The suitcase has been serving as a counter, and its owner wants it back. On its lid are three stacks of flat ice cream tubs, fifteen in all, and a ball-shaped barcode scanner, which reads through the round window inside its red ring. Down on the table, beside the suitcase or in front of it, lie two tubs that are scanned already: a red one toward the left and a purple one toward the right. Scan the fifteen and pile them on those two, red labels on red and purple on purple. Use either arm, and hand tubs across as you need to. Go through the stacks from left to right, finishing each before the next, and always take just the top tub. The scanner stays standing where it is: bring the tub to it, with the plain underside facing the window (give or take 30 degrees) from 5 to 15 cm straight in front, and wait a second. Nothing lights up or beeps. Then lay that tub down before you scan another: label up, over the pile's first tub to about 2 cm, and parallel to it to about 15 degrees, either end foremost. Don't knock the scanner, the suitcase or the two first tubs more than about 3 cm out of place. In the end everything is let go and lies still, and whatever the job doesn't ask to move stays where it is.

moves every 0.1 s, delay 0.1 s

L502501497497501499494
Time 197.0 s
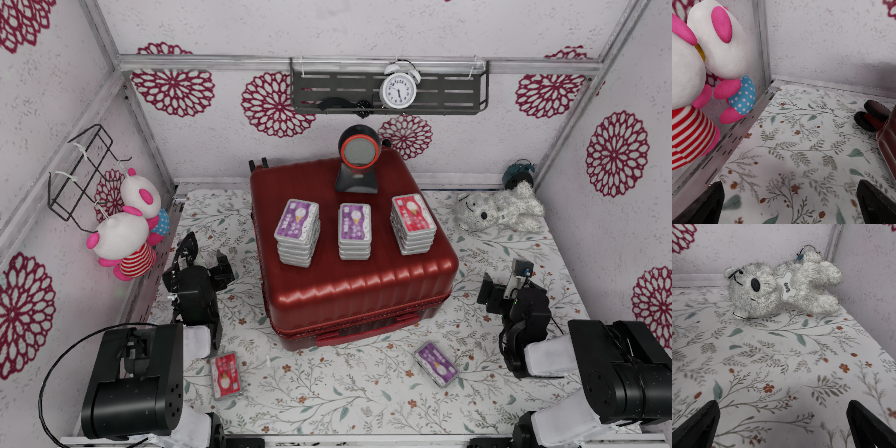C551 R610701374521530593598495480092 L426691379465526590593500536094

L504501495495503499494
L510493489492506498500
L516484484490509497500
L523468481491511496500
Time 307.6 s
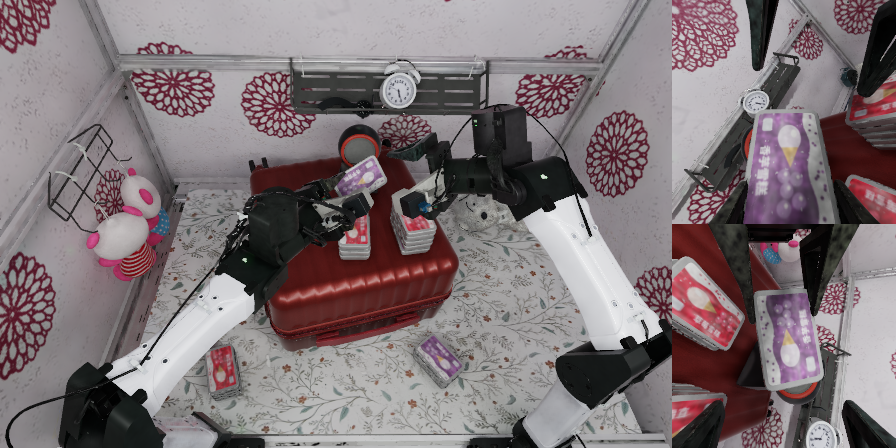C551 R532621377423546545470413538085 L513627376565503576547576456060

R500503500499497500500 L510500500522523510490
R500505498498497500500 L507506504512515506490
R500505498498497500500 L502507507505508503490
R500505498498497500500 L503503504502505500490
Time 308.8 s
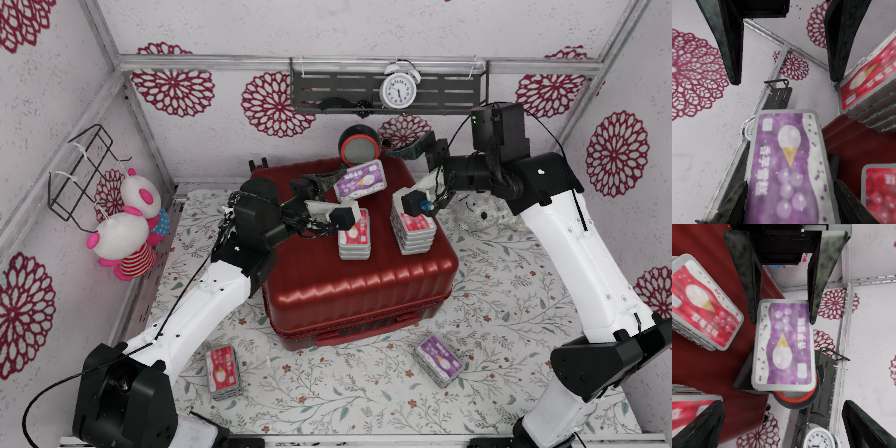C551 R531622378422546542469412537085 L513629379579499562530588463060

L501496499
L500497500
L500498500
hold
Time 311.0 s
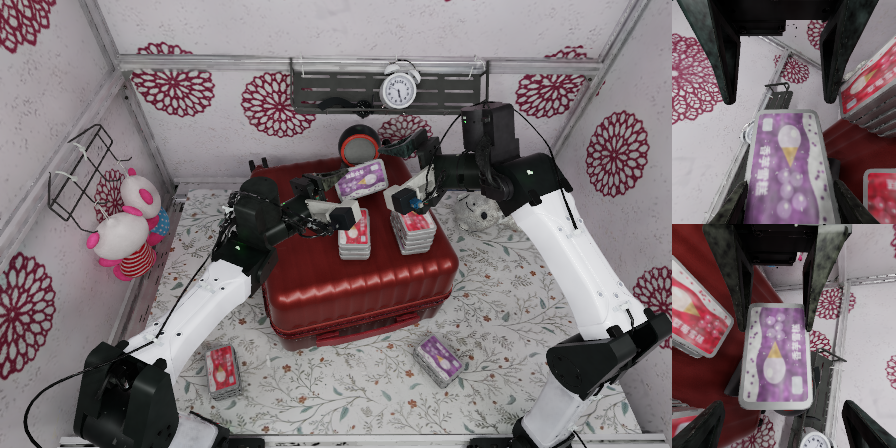C551 R528622379422544544470411535085 L514628378579498561530588463060

R487510504498501500500
R489507502
R492506502
R493505502
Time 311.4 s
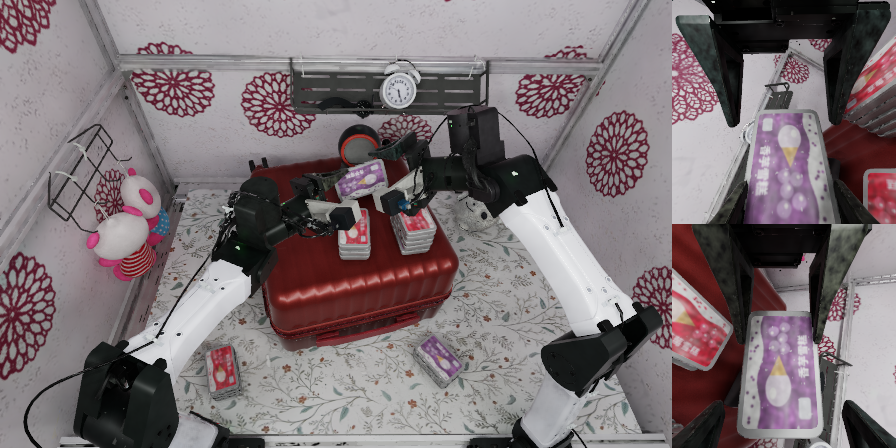C551 R524625381422545544470412537085 L514628378579498561530588463060

R495505502
R495504502
R495505502
R495505502
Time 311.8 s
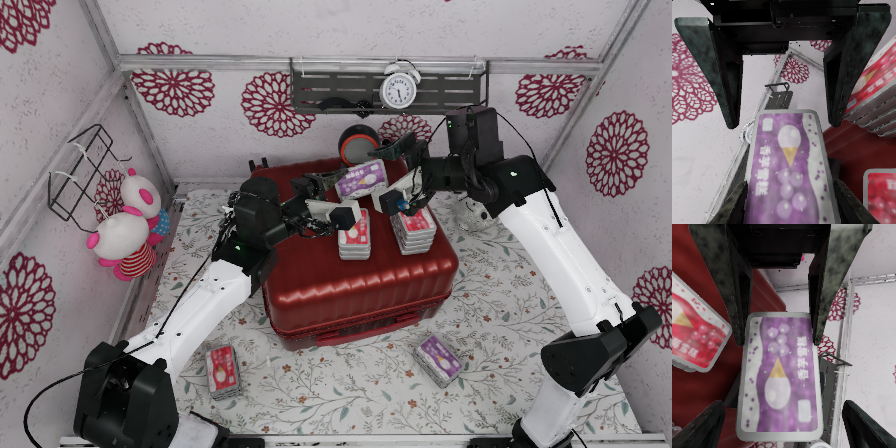C551 R524625381422545544470412537085 L514628378579498561530588463060

R496505501
R497503501
hold
hold
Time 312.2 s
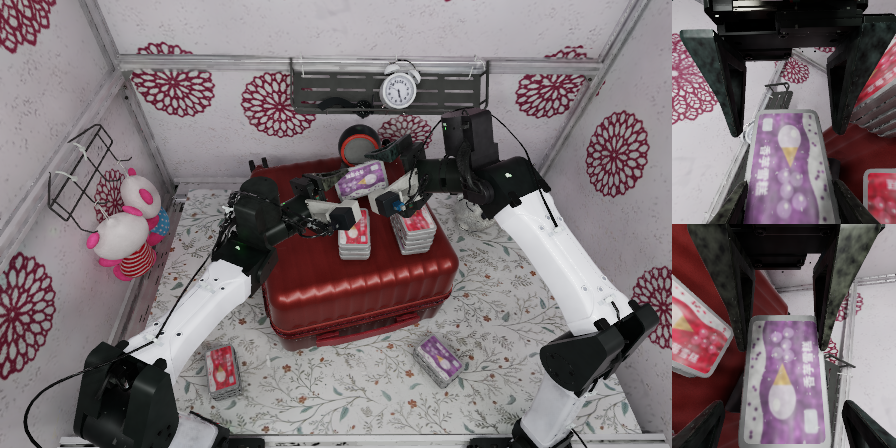C551 R522626381422545543470412538085 L514628378579498561530588463060

hold
hold
R500499500500499500465
R500499500500499500465
R500498500500499500481
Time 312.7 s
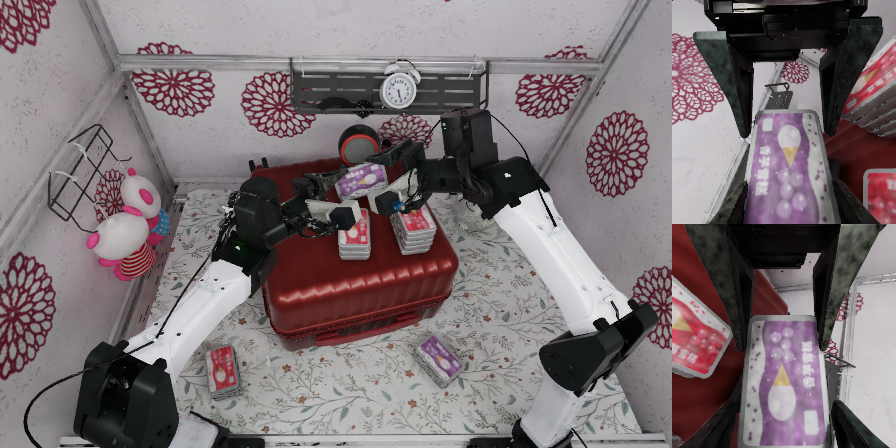C551 R522626381422545544470412538070 L514628378579498561530588463060

R500498499500499500491
R501498499501499500491
R501498499501499500492
R500498499 L500499500501500500521
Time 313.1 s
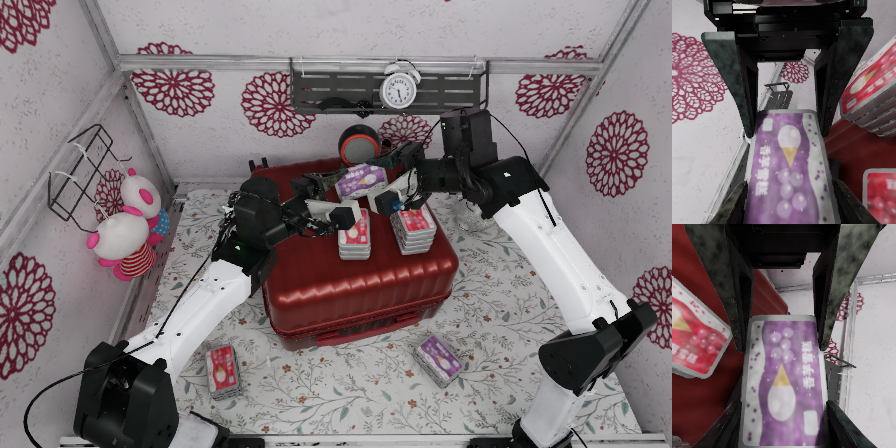C551 R522626381422545543470412538059 L514629378579498561530588463060

R500498498 L500499500501500500521
R499498498 L500500500501500500516
R500497498
R500496498
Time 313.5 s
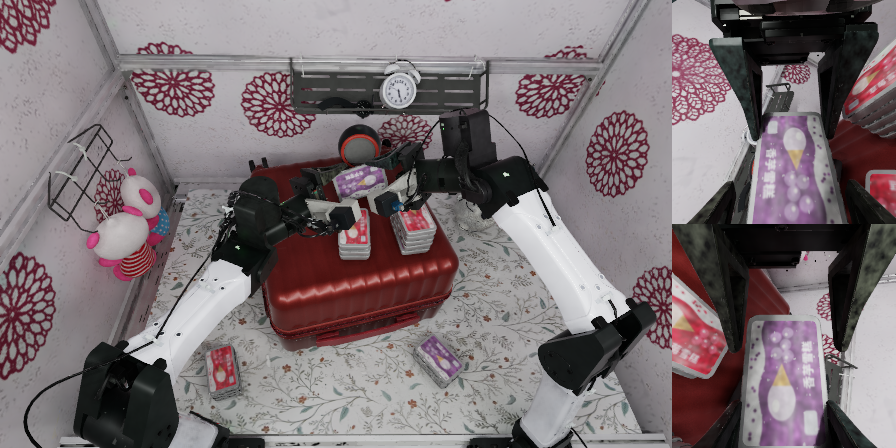C551 R522627381422546543469413538059 L514628378579498561530588464078

R500496499 L500502500
R507496499500499500490 L495504495499501500509
R515496499499499500490 L490505490499501501509
R528494493495502502490 L478512487490495499506
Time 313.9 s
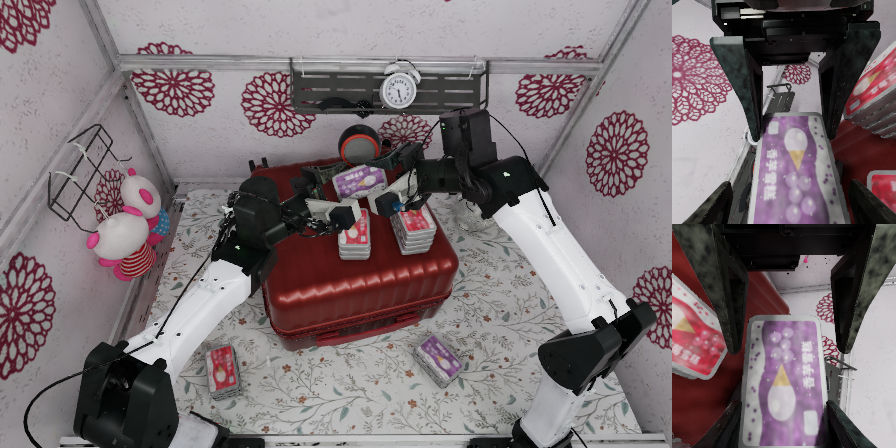C551 R522626381422546542469413537059 L513628378579497561531588464084

R539494487491506503490 L468518484481488498500
R544493470484514507490 L468526487470477495500
R545491453478521512490 L470534493461468493500
R539497438475526515490 L477539497457464491500
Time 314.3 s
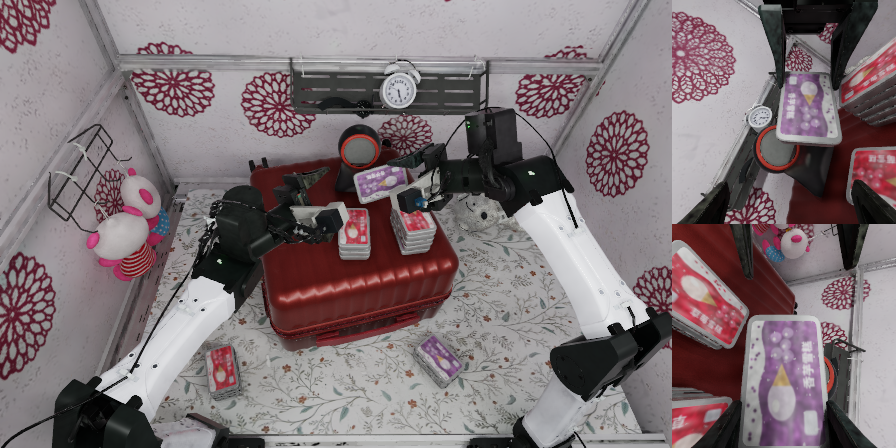C551 R533627378424548544475416548059 L506627373572502570538582458087

R536503434474529516490 L483541497455462491500
R534519439473531516490 L484532496459461490500
R531529445473532516490 L485525493462460490500
R530542451473532515490 L487529492463460490500
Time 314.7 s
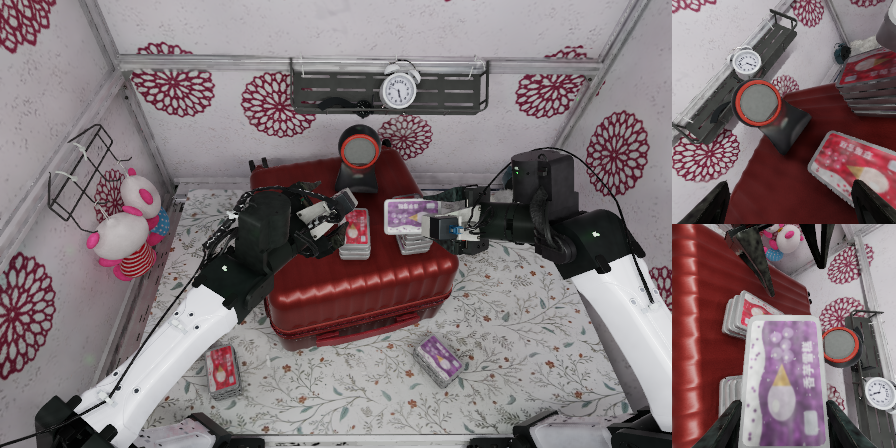C551 R545628355429549550500429570059 L505632370550524583561558446087

R531547456473533515490 L489534490463460491500
R531552461474534515490 L489535487464461492500
R532555464475534515490 L490533484465461493500
R531560469475534515490 L490531481467461493500
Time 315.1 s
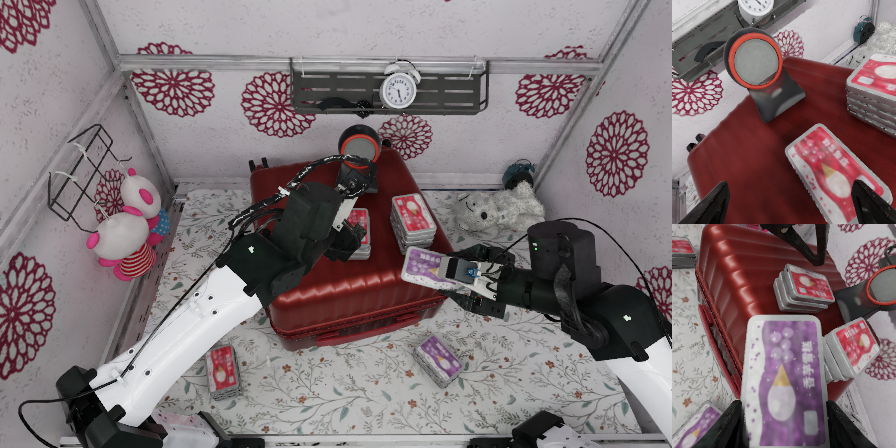C551 R553643336436555554528452583059 L508635367528547584583533454087

R531563473476535515490 L490531479468462494500
R526566482477535515490 L490532477470463495500
R523567489478535515490 L490531476472464495500
R518568500480534514490 L494526480477470496500
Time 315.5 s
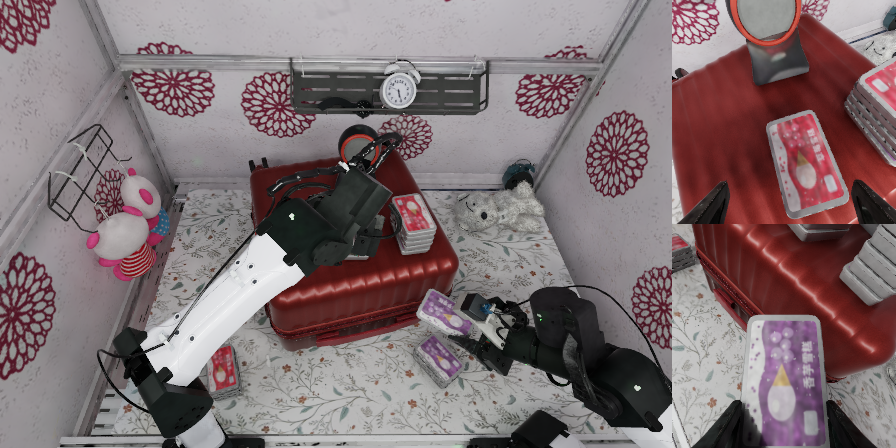C551 R561664324444561556555477580059 L512638364510567573597511476087

R515566506483532514490 L497521485482476497500
R509557509489525512490 L501513494490486499500
R506549509494519509490 L506508500495494500500
R502537508499512506490 L503508500497498502500
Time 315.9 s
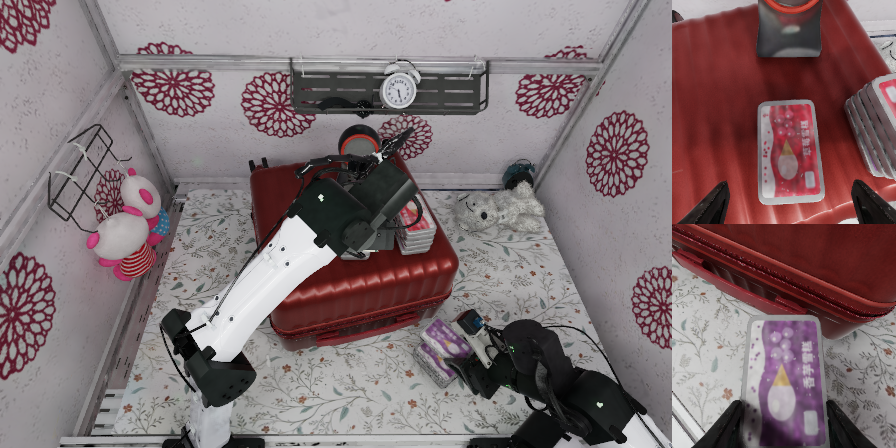C551 R565688322453569555574498567059 L515640363503575566600500495087

R501530507502508504490 L501508498497499503500
R501522507503505502490 L498510496497499504500
R502518507504504501490 L498510496497499504500
R502513507504503501490 L498511497496499504500
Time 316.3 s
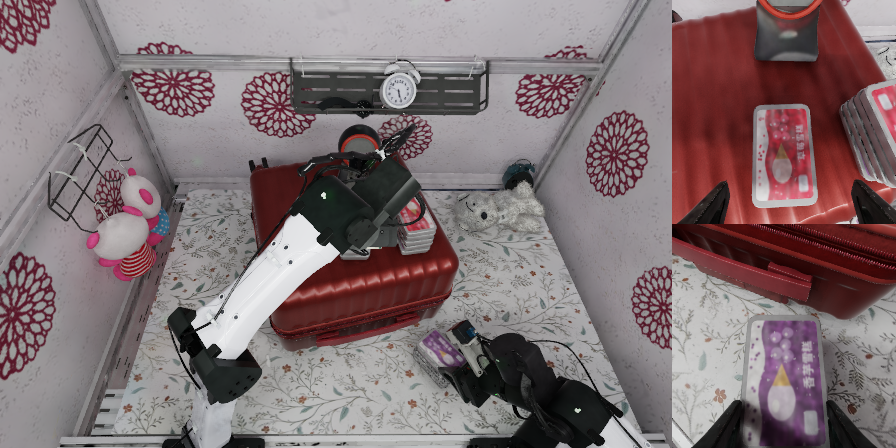C551 R565699322454571554577502563059 L516639363504575566600498496087

R502511506503503501490 L497511497496499504500
R503509505503503500490 L498510497497500504500
R503508504502503500490 L498507498498500503500
R503506504502503500490 L499504498
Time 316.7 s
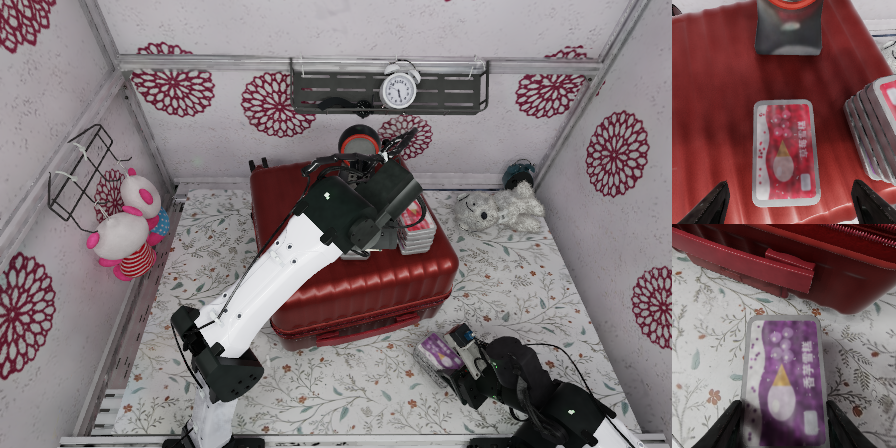C551 R565702322455571554577502563059 L516641363502576565600500497087

R503504505503503500490 L498503499
R503503505503503500490 L499503500
R503503505503503500490 L499502500
R503503505503503500490
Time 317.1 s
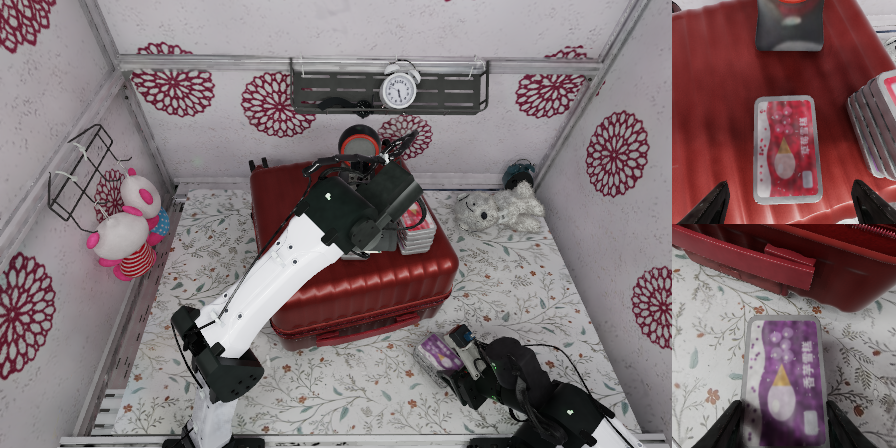C551 R565703321455571554577502563059 L516642362501577564600501497087

R503502505503503500490
R503502504502503500490
R502500503502502500490
R501499502
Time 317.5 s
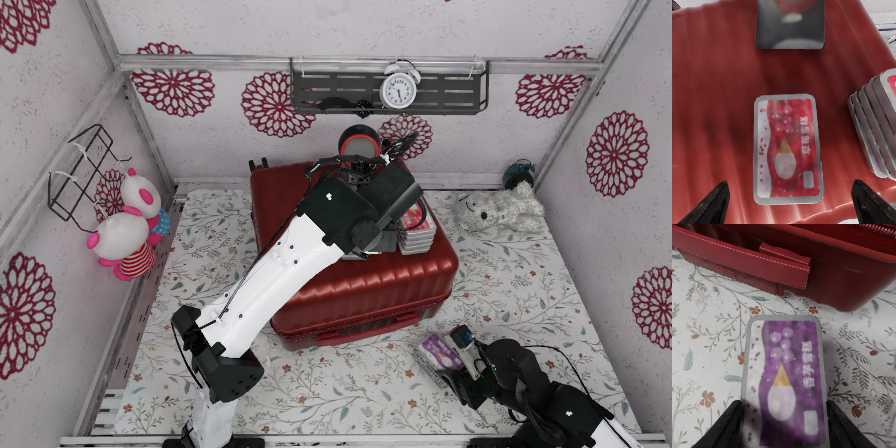C551 R566704322456570556578500562059 L516642362501577563600502497087

hold
hold
hold
hold
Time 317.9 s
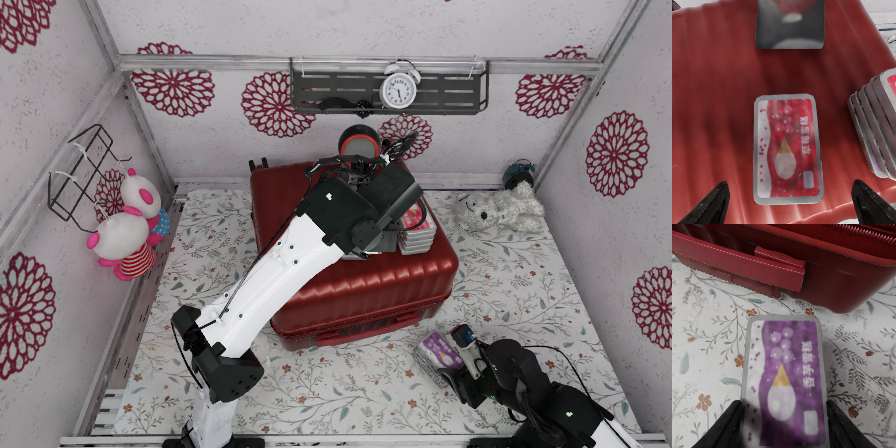C551 R566703323456570557579500561059 L516642362501577563600502497087

R499500499500500500522 L500499509504497498500
R500500500500500500522 L501500518507494497500
R500501500499500500515 L501506521505496497500
R501502500 L502507521504498496500
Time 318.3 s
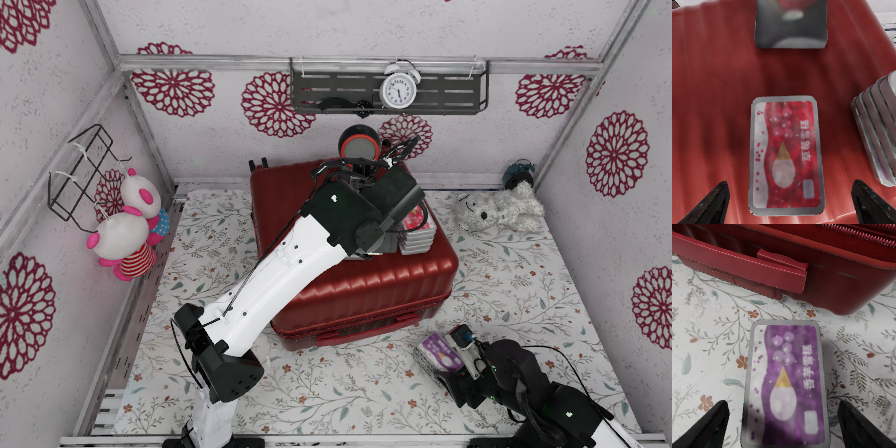C551 R566703323456569557579500561079 L516645364499577564600502498087

R504500496497500498500 L499508518501499497500
R506498493496500497500 L496505515500499498500
R512489486494500495500 L496501510
R515477480493500494500 L496503507499501499500
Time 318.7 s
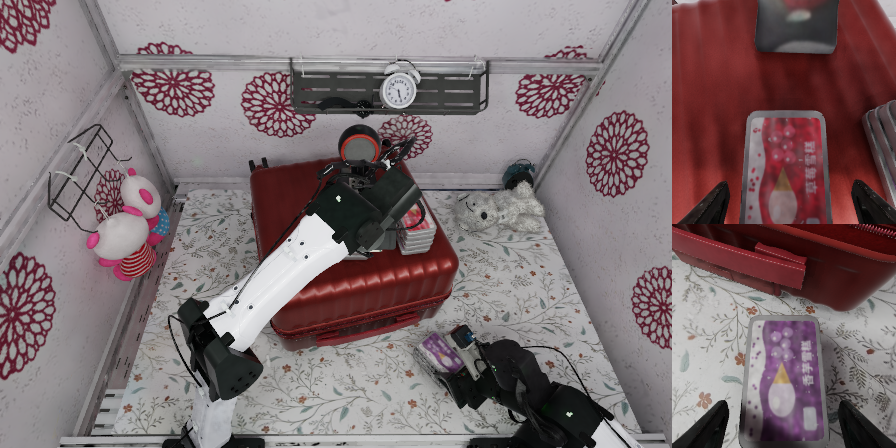C551 R567704322457571556579500561079 L516649368498576565600502501087

R514467481495500497500 L497503504
R514466482497500498500 L497497503
R509473488499500500500 L498496503
R503476494502499502500 L498496502
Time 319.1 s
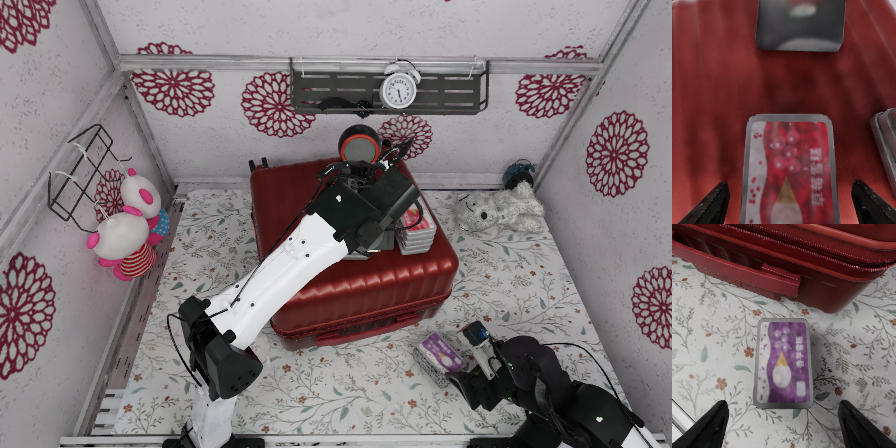C551 R569692319457571556579500561079 L515651369497577564600503501087

R501485497 L498496502
R501491497 L498496502
R501494497 L498495501
R501494497 L499495500
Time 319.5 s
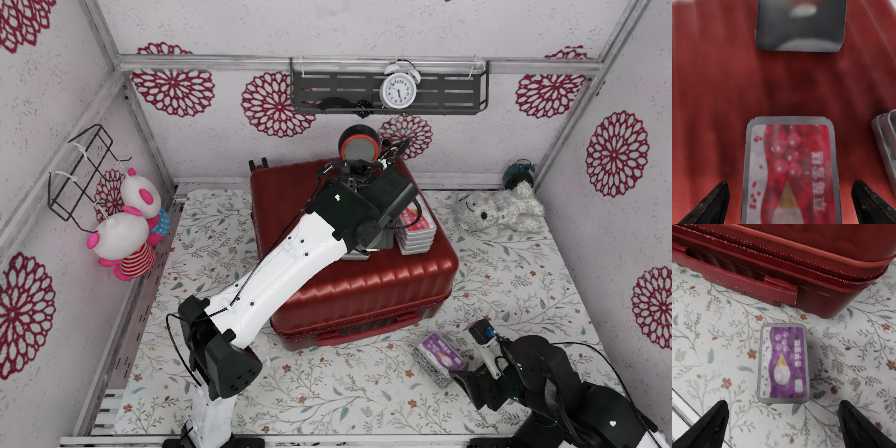C551 R569689318456570557579500561080 L515651370497577564600503501087

R501494498 L500495499
R501494498 L500495499
R501495498 L499496499
R501498498 L499497500
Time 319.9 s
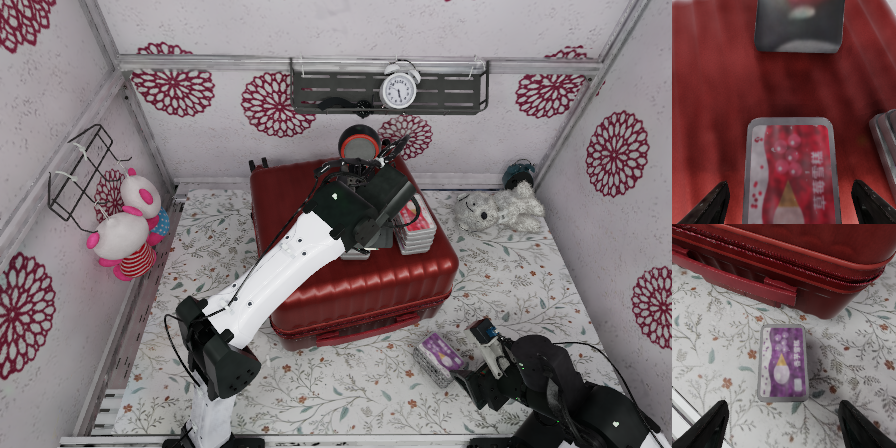C551 R570687318456569557579500561080 L515650370499577564600502500087

hold
hold
hold
hold
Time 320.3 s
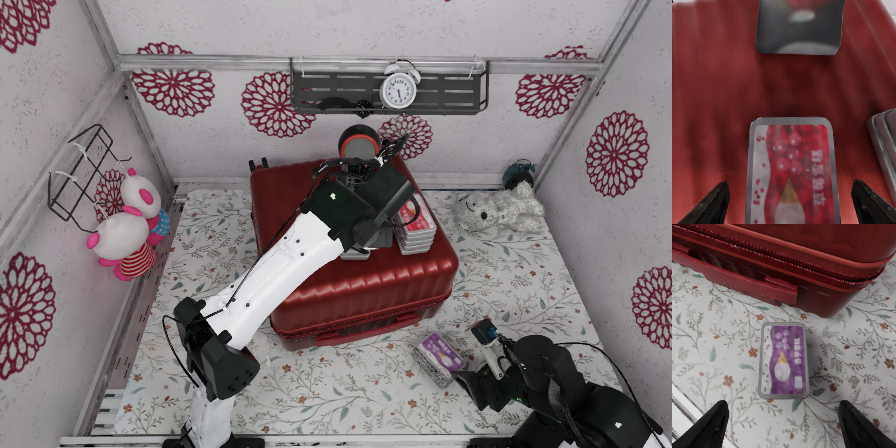C551 R570687318456570557579500561080 L515649369499577564600501500087

hold
L500500501500499500463
L501500500500499500463
L501500501500499500479
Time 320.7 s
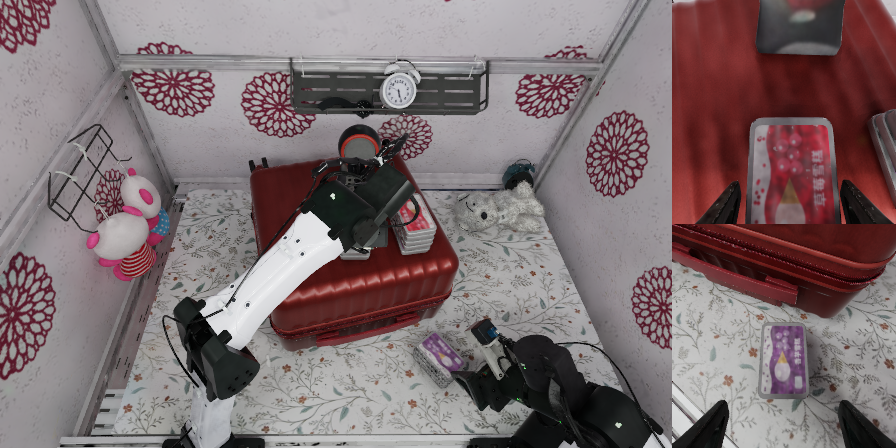C551 R570687318456570556579500561080 L515649370499577564600501500065

L500501500499499501491
L500502500499500501491
L501504501499500501491
L499506499497499502490
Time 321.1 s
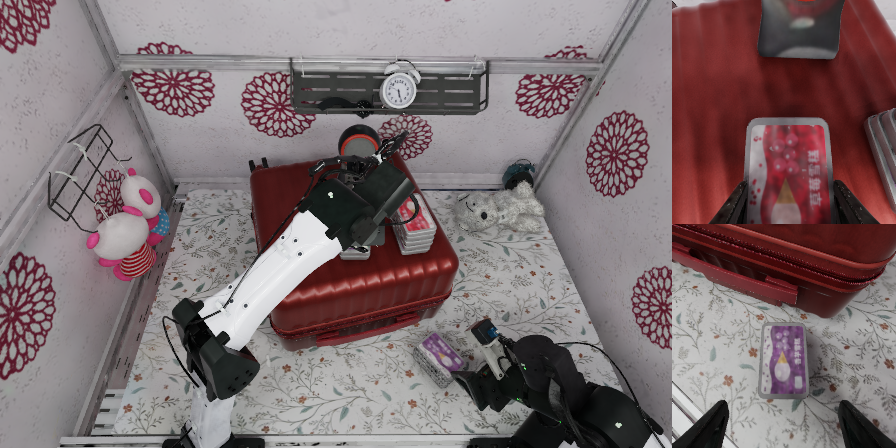C551 R570687318456570556579500561080 L515648369500576564600501500060

L497506496495498503490
L496493497498501505490
L496480498501505506490
L504463507513512506490
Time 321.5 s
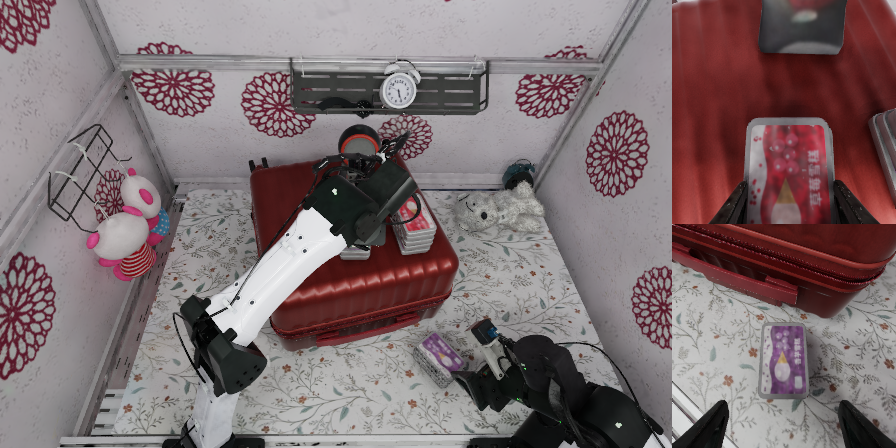C551 R570687318456570556579500561080 L515647369498578563600503500060

L512454517523518507490
L515451523531523511490
L516440525539526511490
L511437521541526511490
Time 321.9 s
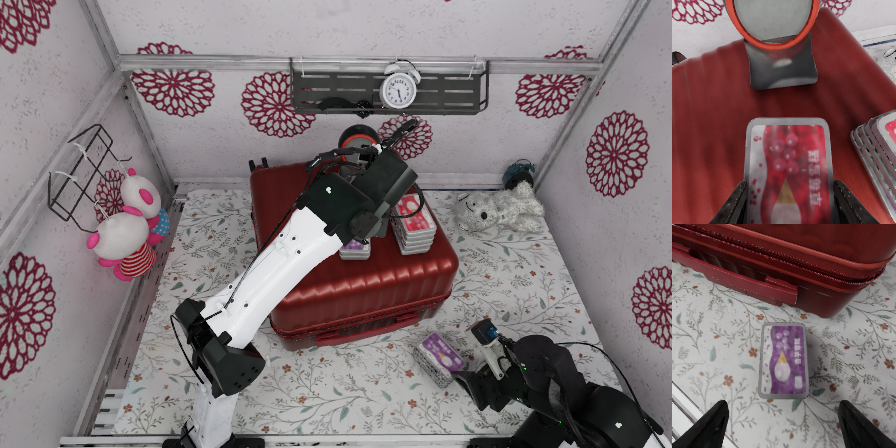C551 R570687318456570556579500561080 L517640374503568573598512484060

L509436518542525510490
L509440514542524511490
L508446513541524512490
L508451510541524512490
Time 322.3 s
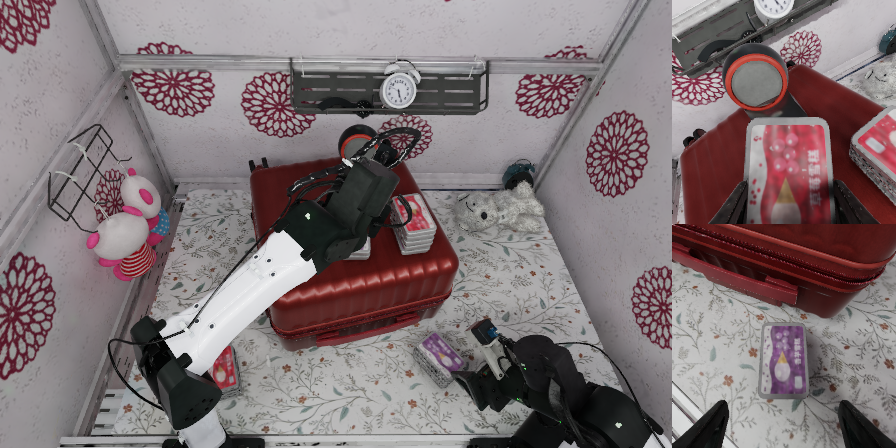C551 R570687318456570556579500561080 L519632377517544588588534466060

L509451506542525511490
L509453500542525511490
L509453496542525510490
L507461495536522508490
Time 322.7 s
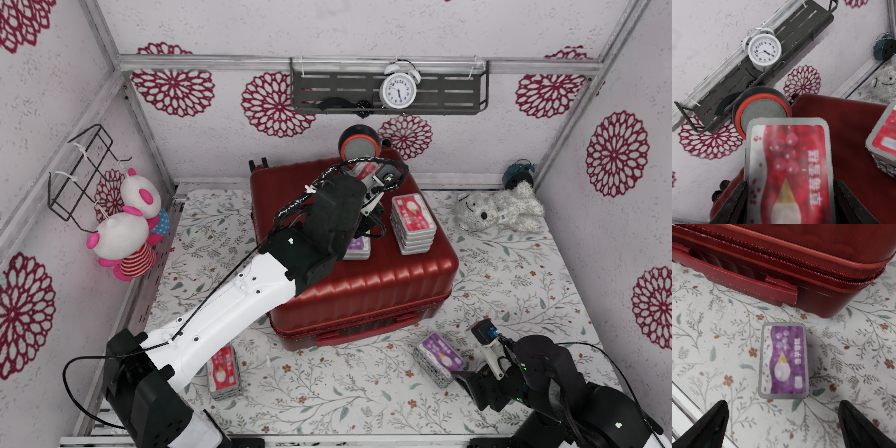C551 R570687318456570556579500561080 L518630381532522592572558462060

L505470494530519506490
L501482495519512503490
L497492495510507501490
L498488494507504499490
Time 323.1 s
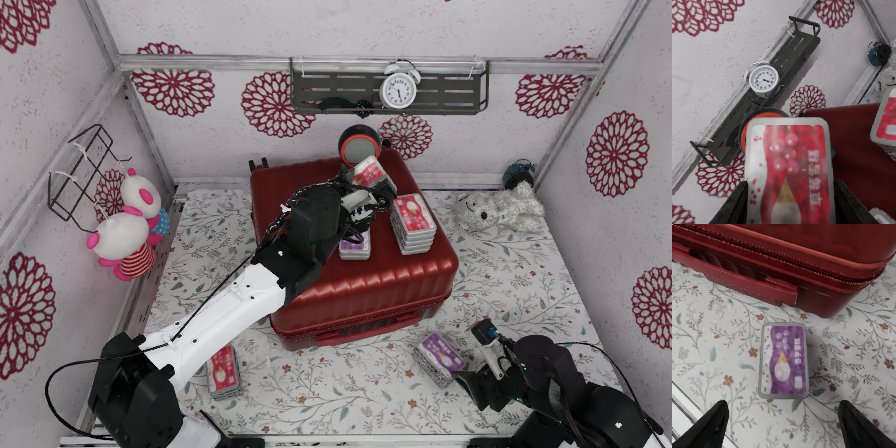C551 R570687318456570557579500561080 L518631382543510590559572464060

L498483493506503497490
L499480492507503496490
L499479492507503496490
L499480492507503496490
L500480492506503496490
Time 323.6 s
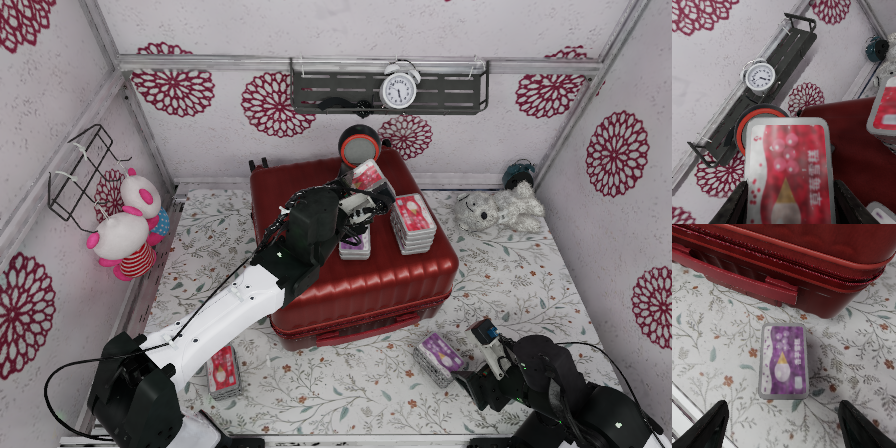C551 R570687318456570557579500561080 L518632382543511589558573463060

L500482494506503496490
L500487496504502497490
L501495499
hold
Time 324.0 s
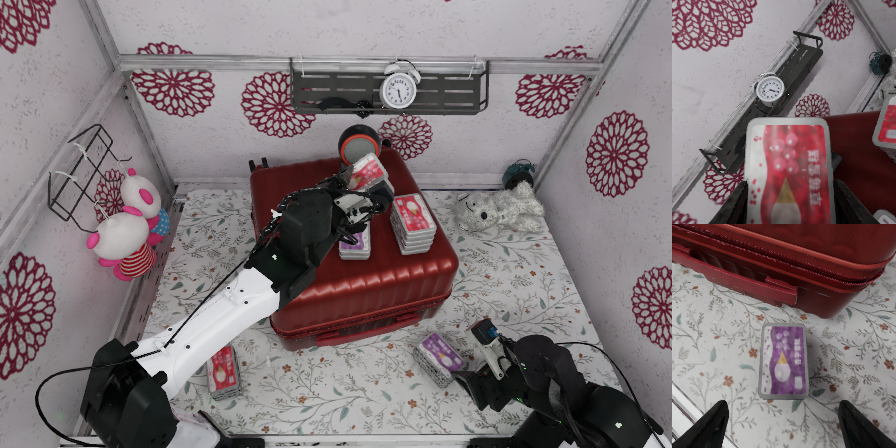C551 R570687318456570557579500561080 L518627380546504589560573466060

L500504501
L500504501
L500504501
L500503501
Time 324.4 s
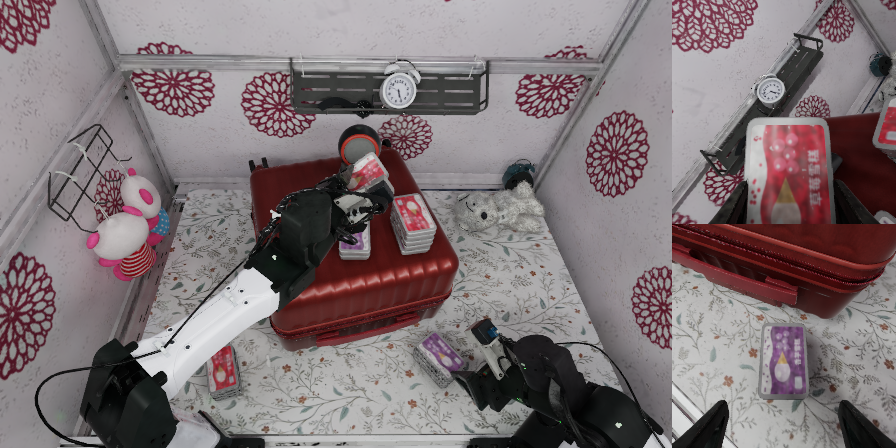C551 R570687318456570557579500561080 L518627380546503589560573466060

L500503501
L500503501
L500503501
L500503501
L500503501
L500503501
L500503501
L500502501
L500502501
L501502501
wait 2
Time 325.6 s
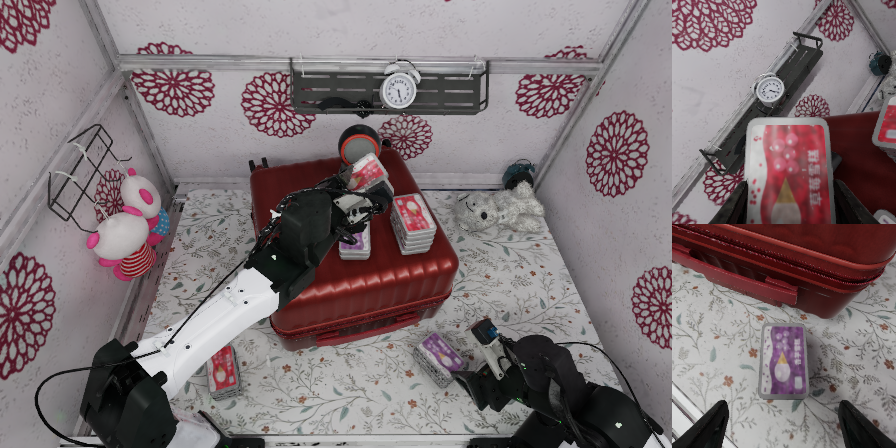C551 R570687318456570557579500561080 L518627381546504589559573466060

hold
hold
hold
hold
hold
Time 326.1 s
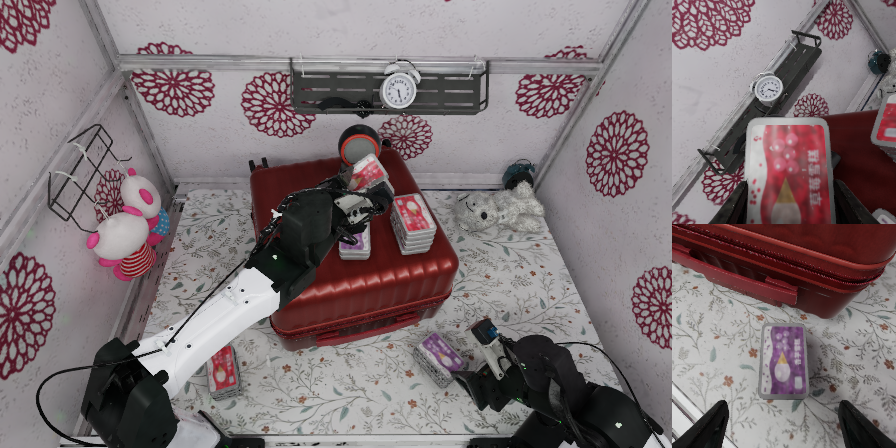C551 R570687318456570557579500561080 L518628381546505589559573465060

L500498499
L500498499
L500498499
L500498499
L500498499
L500498499
L500498499
L500498499
L500498499
hold
L500498499
hold
L493503497497497498490
L486508494493495497490
L466519484485488493490
L448528475479483491490
L431537464474477488490
L422541459472474486490
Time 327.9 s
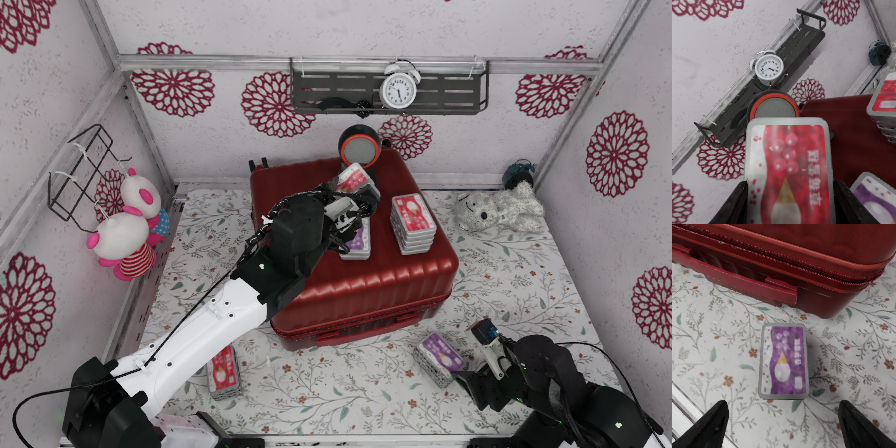C551 R570687318456570557579500561080 L509631375538513591567564463060

L419546457471472486490
L419549456471472487490
L423552454472472487490
L425555452473472487490
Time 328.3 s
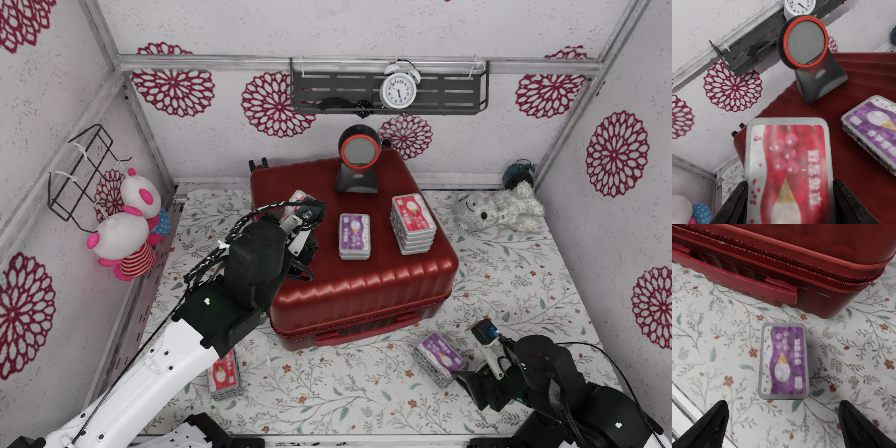C551 R570687318456570557579500561080 L486637361520529594584544469060

L430558451474471486490
L434560451475471485490
L442565453476470485490
L447570454476470485490
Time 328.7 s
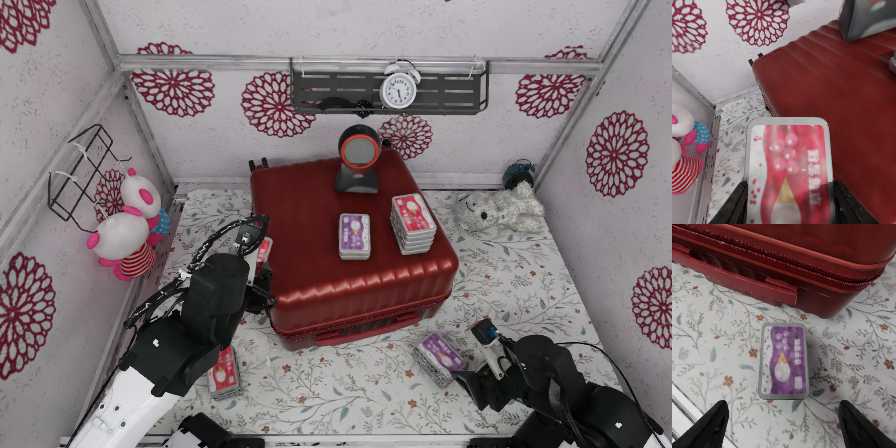C551 R570687318456570557579500561080 L465649347503545589596523486060

L456575456477470485490
L461578458478470485490
L469580459479472487490
L472578460481472488490
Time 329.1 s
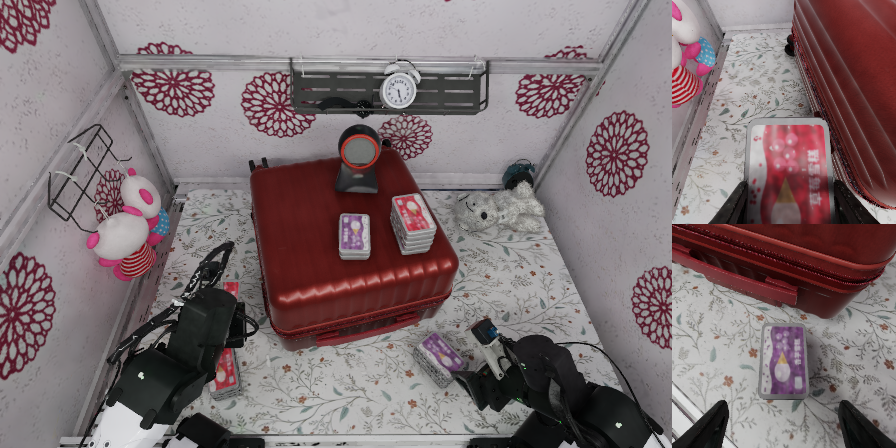C551 R570687318456570557579500561080 L453669334489562577599505510060

L479570467485478491490
L484563472489482494490
L489550479493488497490
L492541484495492500490
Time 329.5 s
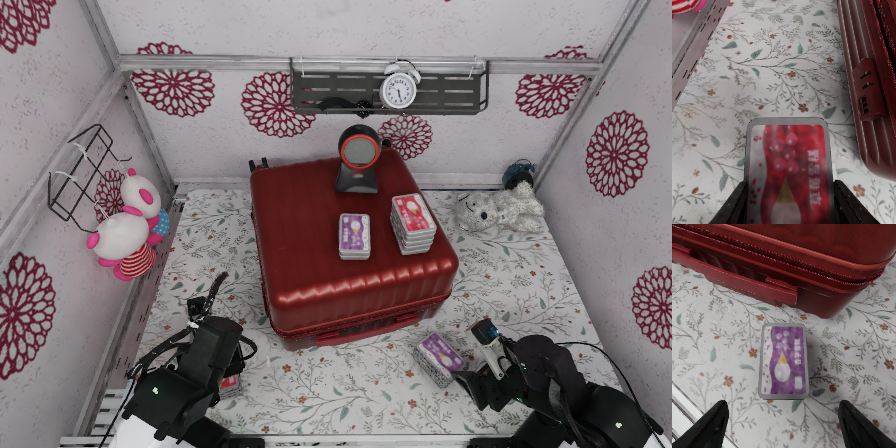C551 R570687318456570557579500561080 L448690325483574565596497529060

L493531489497495502490
L493526491498497503490
L494520494499498504490
L494516495499499504490
